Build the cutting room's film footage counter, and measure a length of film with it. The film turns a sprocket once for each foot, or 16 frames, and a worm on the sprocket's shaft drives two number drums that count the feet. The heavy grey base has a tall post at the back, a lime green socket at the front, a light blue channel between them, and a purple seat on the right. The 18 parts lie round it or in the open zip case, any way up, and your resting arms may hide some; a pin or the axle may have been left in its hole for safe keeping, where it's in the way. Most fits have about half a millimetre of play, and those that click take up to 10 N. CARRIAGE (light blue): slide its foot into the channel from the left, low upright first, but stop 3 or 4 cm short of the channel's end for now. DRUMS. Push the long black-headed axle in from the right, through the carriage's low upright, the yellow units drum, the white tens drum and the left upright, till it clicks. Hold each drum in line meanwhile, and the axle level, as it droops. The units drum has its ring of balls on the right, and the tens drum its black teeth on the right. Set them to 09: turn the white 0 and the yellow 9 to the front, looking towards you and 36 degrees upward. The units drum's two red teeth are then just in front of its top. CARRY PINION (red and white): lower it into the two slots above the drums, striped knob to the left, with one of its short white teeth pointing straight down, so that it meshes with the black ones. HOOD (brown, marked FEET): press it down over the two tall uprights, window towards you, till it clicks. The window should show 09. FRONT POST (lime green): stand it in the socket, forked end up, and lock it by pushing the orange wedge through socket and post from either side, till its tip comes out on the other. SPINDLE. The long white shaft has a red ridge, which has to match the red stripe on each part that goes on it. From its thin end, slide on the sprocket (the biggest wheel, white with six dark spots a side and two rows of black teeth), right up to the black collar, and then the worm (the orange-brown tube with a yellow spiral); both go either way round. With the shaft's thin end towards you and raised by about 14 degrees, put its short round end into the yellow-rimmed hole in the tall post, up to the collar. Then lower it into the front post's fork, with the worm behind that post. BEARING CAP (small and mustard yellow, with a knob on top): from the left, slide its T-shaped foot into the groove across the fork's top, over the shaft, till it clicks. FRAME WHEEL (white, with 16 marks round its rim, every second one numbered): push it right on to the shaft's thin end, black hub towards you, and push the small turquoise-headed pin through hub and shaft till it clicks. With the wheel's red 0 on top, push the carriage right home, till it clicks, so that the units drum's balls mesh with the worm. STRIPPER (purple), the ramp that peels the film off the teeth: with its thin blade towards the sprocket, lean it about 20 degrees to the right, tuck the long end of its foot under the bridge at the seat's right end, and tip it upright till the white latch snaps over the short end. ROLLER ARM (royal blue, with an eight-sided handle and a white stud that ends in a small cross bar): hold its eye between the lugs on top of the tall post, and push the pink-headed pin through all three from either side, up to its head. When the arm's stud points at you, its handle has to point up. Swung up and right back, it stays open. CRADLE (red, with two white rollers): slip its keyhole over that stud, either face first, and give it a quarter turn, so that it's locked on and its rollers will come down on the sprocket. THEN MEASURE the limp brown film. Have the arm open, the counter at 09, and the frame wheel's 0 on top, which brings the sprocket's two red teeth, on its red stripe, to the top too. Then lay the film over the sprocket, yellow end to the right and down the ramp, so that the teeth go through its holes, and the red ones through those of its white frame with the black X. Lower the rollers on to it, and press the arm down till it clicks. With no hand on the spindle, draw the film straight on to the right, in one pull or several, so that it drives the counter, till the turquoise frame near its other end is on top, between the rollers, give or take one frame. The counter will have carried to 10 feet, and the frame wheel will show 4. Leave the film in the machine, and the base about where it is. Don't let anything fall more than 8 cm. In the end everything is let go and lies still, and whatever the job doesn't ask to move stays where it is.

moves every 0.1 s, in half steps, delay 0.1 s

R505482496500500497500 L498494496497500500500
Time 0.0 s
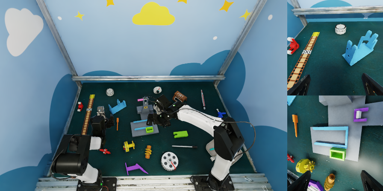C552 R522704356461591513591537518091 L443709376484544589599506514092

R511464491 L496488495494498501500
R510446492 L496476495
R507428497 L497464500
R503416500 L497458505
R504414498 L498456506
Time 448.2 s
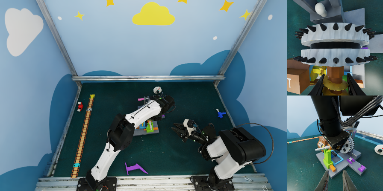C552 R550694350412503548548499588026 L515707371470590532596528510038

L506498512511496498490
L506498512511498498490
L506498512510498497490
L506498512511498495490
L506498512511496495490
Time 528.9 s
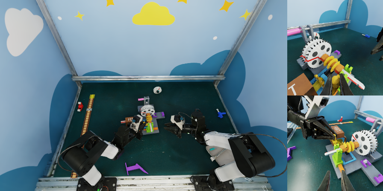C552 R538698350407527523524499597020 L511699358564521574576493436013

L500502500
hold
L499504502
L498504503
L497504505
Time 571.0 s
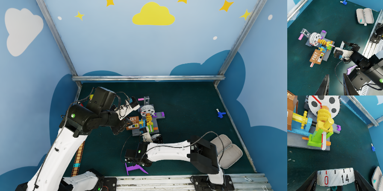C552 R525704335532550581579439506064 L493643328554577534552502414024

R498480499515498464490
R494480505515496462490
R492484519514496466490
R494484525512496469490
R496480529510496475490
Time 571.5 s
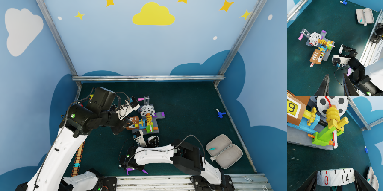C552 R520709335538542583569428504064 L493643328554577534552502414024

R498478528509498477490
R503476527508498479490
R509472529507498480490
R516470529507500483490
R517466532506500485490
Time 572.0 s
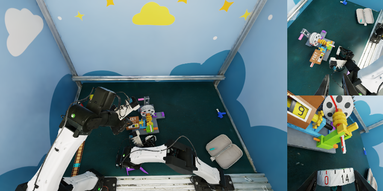C552 R518710337540539583567426503064 L493643328554577534552502414024

R516468533506500485490
R514470532504498483490
R513470526506498485490
R511472520505498486490
R508472516506496487490
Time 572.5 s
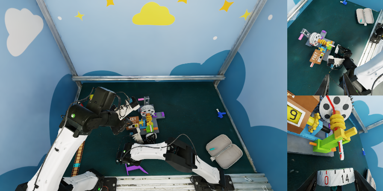C552 R518710341541538583566425502064 L493643328554577534552502414024

R510472514505496486490
R512472514505496486490
R512472514504498488490
R512474511504498488490
R510478507503498492490
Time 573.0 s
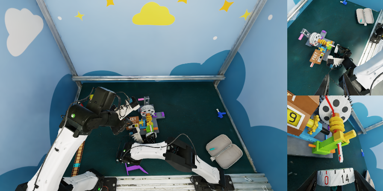C552 R519709342542536584564423501064 L493643328554577534552502414024

R505484503
R502488501
R503492500
R501492498
R501494498
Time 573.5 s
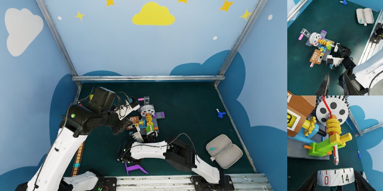C552 R520707342542534584561421501064 L493643328554577534552502414024

R501494498
R501494498
R501494498
hold
hold
R501504498
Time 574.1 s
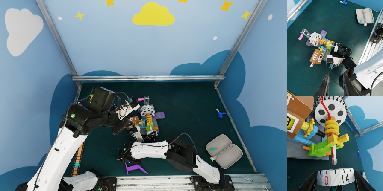C552 R520706342541534584562422501064 L493643328554577534552502414024

R501506498
R500504500
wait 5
R497502505
R494502508
R494502508
R493502507
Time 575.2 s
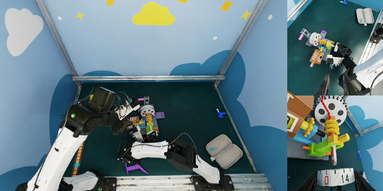C552 R520706343542534584562421501064 L493643328554577534552502414024

R494500505
R492500504
R493502503
R493502503
R495502504
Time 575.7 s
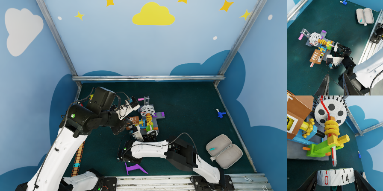C552 R519706343542534584562422501064 L493643328554577534552502414024

R496504502
R499506502
R500506500
R500506500
R500506500
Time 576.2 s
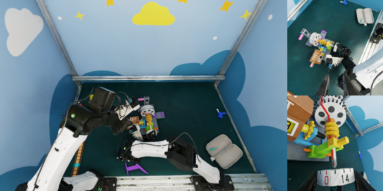C552 R519706343541535584563422501064 L493643328554577534552502414024

R500506500
R503510500
R503512500
R503510500
R503508500
R504506501
R504506501
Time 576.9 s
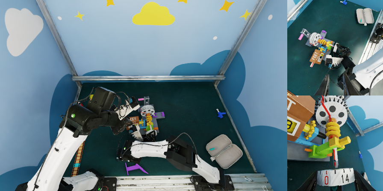C552 R519706344541535584563423501064 L493643328554577534552502414024

R504506501
R506506499
R504506498
R504504498
R503504500
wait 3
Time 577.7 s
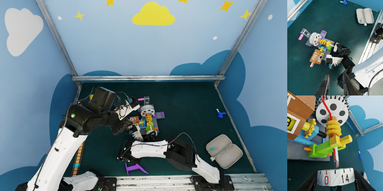C552 R519707344542534584562422501064 L493643328554577534552502414024

hold
R498498506
R496498509498498499490
R495498514
R496496517
R496496517
R496494519502502504490
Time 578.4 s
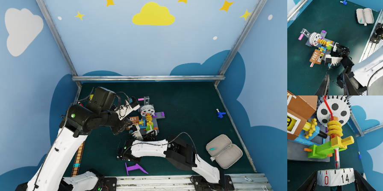C552 R519708344542535584560420503064 L493643328554577534552502414024

R496494519503502507490
R495494518504502508490
R495494518504502508490
R495494518504504508490
R495494518504504508490
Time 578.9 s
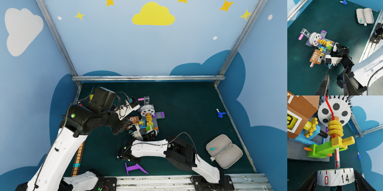C552 R519708344542535584559419504064 L493643328554577534552502414024

R495494518504504508490
R496494517504502508490
R496494517507502507490
R496494517507502507490
R496494517507502507490
R496494517507500507490
R496494517507502507490
R496494517507502507490
R498496510505500506490
R498496503504500505490
R498496503
R498498499502500504490
R501498496
R499498492
R499496487504500505490
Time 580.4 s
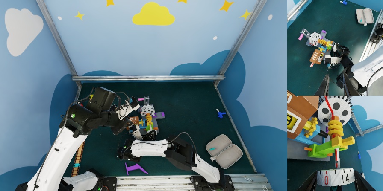C552 R519708344542536583560420504064 L493643328554577534552502414024

R499494487505500506490
R499490484505500506490
R499490484505498503490
R499490484
R500490486
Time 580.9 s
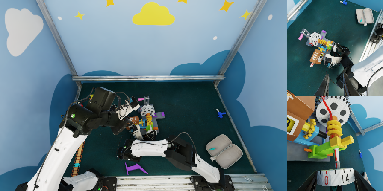C552 R519708344542536583563422501064 L493643328554577534552502414024

R500490486
R500490486
R501490488
R501490488
R501490491
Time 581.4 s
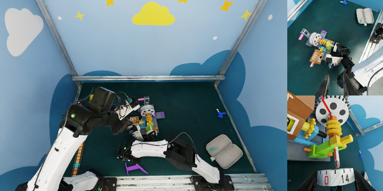C552 R519708343542535584562422501064 L493643328554577534552502414024

R501490496
R501490498
R500492500
R500492500
R499492502
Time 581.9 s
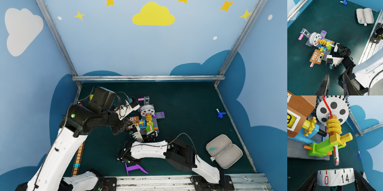C552 R520707343542534584561421502064 L493643328554577534552502414024

R499494502
hold
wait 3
R499502504
R501500508
R501500508
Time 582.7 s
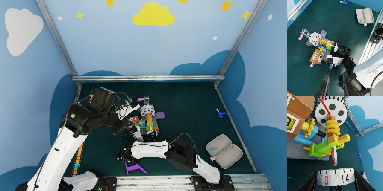C552 R519706343541534584562422502064 L493643328554577534552502414024

R500500507
R499502504
R499502504
R499502504
R499502504
R499500504
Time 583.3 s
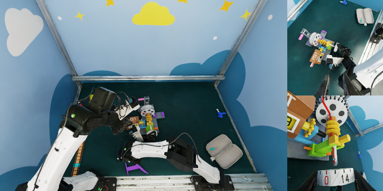C552 R519706343541535584562421502064 L493643328554577534552502414024

R499500504
R501500506
R500500503
hold
hold
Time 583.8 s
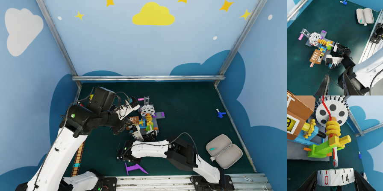C552 R519707344541535584562422502064 L493643328554577534552502414024

hold
R499498504
R498498510
R497498515
R496498517
R494498515
R494498515
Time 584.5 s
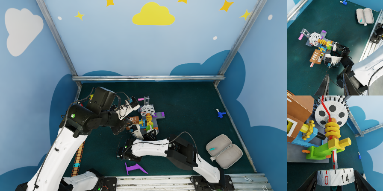C552 R519706345541534584561421502064 L493643328554577534552502414024

R495500511
R496500509
R497500505
R498500503
R498500503
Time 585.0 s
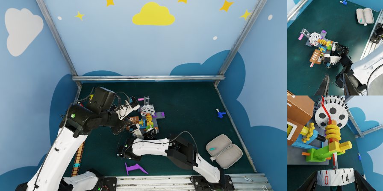C552 R519706347541534585561421502064 L493643328554577534552502414024

R498500503
R498500503
hold
hold
hold
hold
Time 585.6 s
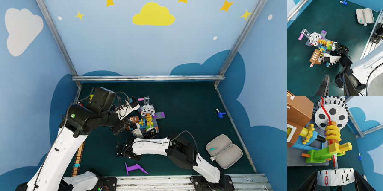C552 R519706347541534585562422502064 L493643328554577534552502414024

hold
R496500502
R494500508
R495500514499500502490
R496500517
R495500518
R494500515
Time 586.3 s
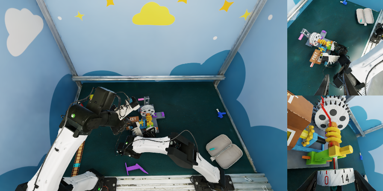C552 R518706349541536584563422503064 L493643328554577534552502414024

R494500515
R494500515
R496500517503500502490
R495498518
R495498518
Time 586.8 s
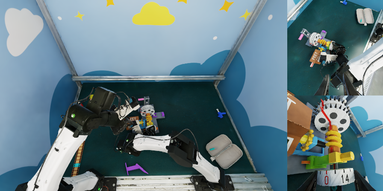C552 R518706352541537583564423502064 L493643328554577534552502414024

R496498517
R496498512
R497498508
R497498508
R497498508
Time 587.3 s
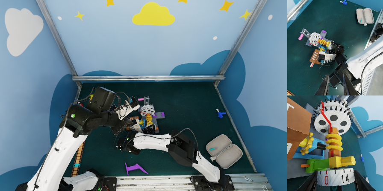C552 R518706353541537583564423503064 L493643328554577534552502414024

R497498508506500502490
R497498508506500502490
R498498506506500502490
R498498506
R498498506
R499498504
hold
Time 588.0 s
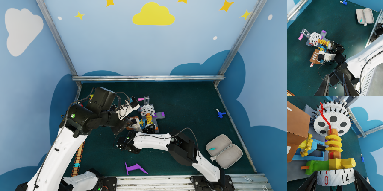C552 R518706354541537583564424502064 L493643328554577534552502414024

hold
R494502501503498507490
R490504503501498513490
R492504501499496519490
R492504501497498522490
R492504501496498527490
R492506501493500527490
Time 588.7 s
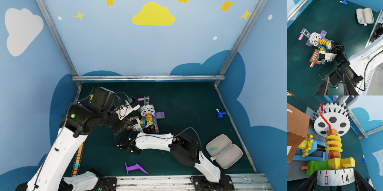C552 R518706354538538585567426503064 L493643328554577534552502414024

R492506501493500531490
R490506503491500533490
R489506502490500535490
R489506502490500535490
R489506502490500535490
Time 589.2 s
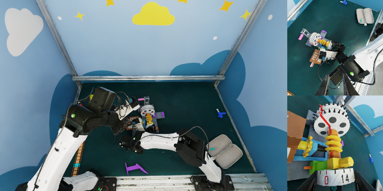C552 R518706354532543584576436504064 L493643328554577534552502414024

R489504502491500537490
R487504501491500537490
R487504501491500537490
R486504502491498537490
R486504502490498539490
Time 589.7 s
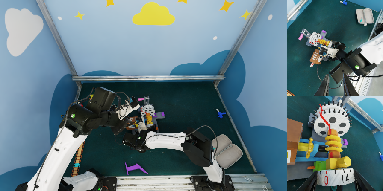C552 R518706354525550583585448505064 L493643328554577534552502414024

R486504502490498539490
R486504502490498539490
R486504502490498539490
R484502501490498539490
R484502501490498539490
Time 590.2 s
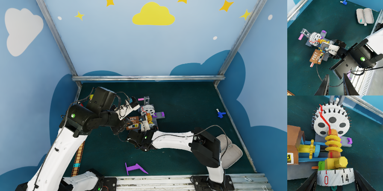C552 R518706354517556581593464506064 L493643328554577534552502414024

R484502501491496540490
R484502501490496542490
R484500501490496542490
R483500500490496542490
R483500500490496542490
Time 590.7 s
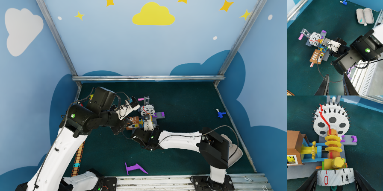C552 R518706354506560580598480507064 L493643328554577534552502414024

R483500500490496542490
R483500500490496542490
R483498500490496542490
R483498500490496542490
R483498500492494543490
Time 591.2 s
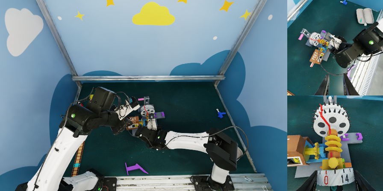C552 R519705354495563578600498507064 L493643328554577534552502414024

R483498500492494543490
R483496500492494543490
R483496500491494540490
R483496500491494540490
R483496500493494541490
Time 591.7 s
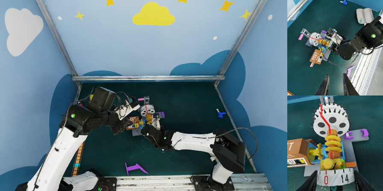C552 R519705354484563576598517507064 L493643328554577534552502414024

R483496500494494540490
R486496500492494539490
R490498500494494533490
R494502498493496527490
R494502498495496521490
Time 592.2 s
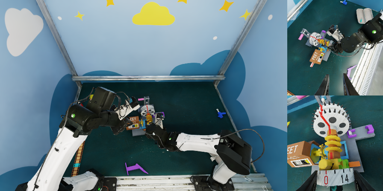C552 R519705354474561575594532506064 L493643328554577534552502414024

R494502498496496517490
R494502498496496512490
R494502498495496511490
R494502498496496509490
R494500498496496509490
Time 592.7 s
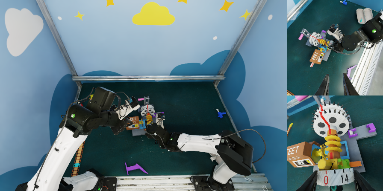C552 R519705354472561574593535506064 L493643328554577534552502414024

R494500498497496508490
R494500498498496506490
R494500498
R494500498
R496500499
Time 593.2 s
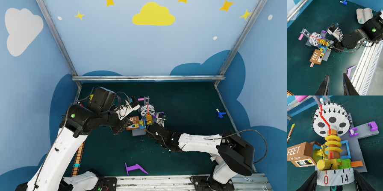C552 R519705354470561573592538506064 L493643328554577534552502414024

R496500499
R496500499
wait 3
R498500499
hold
R500500500500500500522
R500500500500500500522
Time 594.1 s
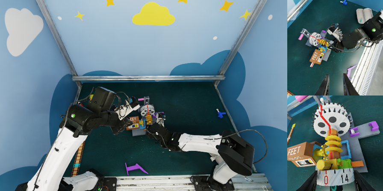C552 R519705354469561573592539506065 L493643328554577534552502414024

R500500500500500500520
R499504494
R500506493
R501508491
R501508491
R502508494
R503508495
R503506495
